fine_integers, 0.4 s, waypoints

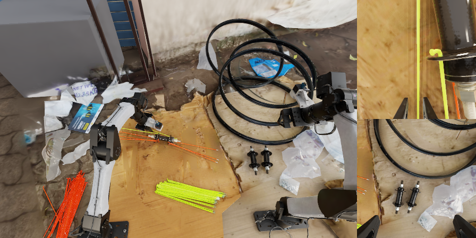R 280 -406 296, 47 0 -89, 1 -100 1, 95. L 490 179 23, 6 -36 -93, -85 47 -24, 21. Camera -125 37 838, 64 -1 -77, -6 -100 -3
27972,-40558,29595,30438,253,7509,9460,49028,17925,2333,14560,-25889,5336,2073

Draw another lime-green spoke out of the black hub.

27965,-40556,29597,30439,252,7507,9460,48979,17904,1805,14548,-25891,5323,2166
